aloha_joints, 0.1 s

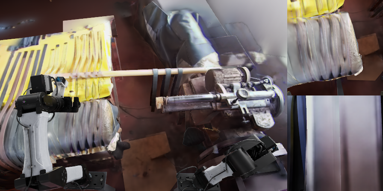R joints -63 97 39 -1 3 19, 153 -613 -1, 18 -48 -86, -98 -16 -12, 65. L joints 12 76 98 -83 7 11, 277 332 314, 48 -1 -88, -1 -100 0, 95. Camera -104 -37 974, 55 3 -83, 2 -100 -2
[0.216, 1.332, 1.707, -1.455, 0.114, 0.194, 1.00, -1.099, 1.698, 0.674, -0.011, 0.055, 0.326, 0.68]

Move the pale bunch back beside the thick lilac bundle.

[0.216, 1.332, 1.707, -1.455, 0.114, 0.194, 1.00, -1.102, 1.729, 0.700, 0.003, 0.059, 0.322, 0.25]
